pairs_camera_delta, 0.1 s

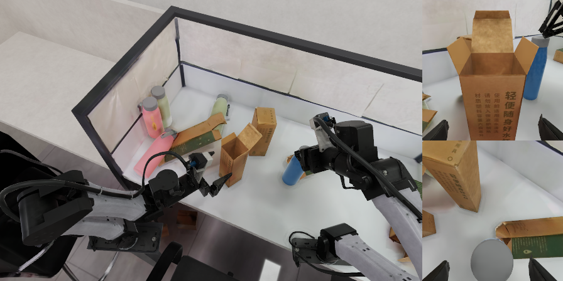R 283 30 729, -20 -17 97, 96 -24 15, 71. L 25 74 765, 82 -45 35, 57 70 -44, 84. Camera 845, 0 -54 -84

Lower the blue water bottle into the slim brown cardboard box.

R: position x=+0 y=+4 z=+16 rotation rx=-1.1 ry=+0.4 rz=-0.3 grip=-3 | L: position x=+19 y=-15 z=+3 rotation rx=+0.5 ry=+1.0 rz=-1.3 grip=-1
